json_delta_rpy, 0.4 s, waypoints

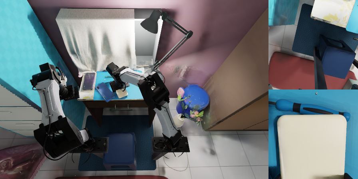R 370 75 31, 26 11 -96, 41 -91 1, 70. L 207 329 178, 18 5 -98, 26 -96 -1, 94. Camera -151 -13 856, 52 -1 -85, -1 -100 1

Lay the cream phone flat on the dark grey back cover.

{"right": {"position": {"x": -1.1, "y": -0.6, "z": -1.8}, "grip": 0.91}, "left": {"position": {"x": 0.1, "y": 0.0, "z": 0.0}, "rotation": {"roll": 0.0, "pitch": 0.0, "yaw": 0.1}, "grip": 0.99}}
